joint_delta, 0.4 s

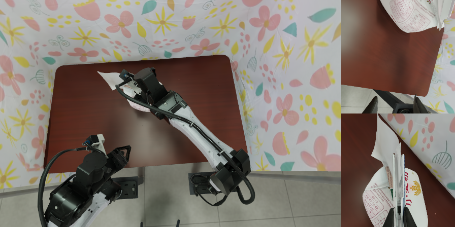R joints 37 100 93 -35 1 -19, 393 71 264, 60 46 -66, 75 -62 25, 10. L joints -33 32 52 -65 1 -63, 150 133 237, 59 -39 -71, 29 -71 64, 39. Camera 74 -37 909, 30 -1 -95, -6 -100 -1

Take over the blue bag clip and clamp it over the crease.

R474458406577450499490 L500500500500500500501
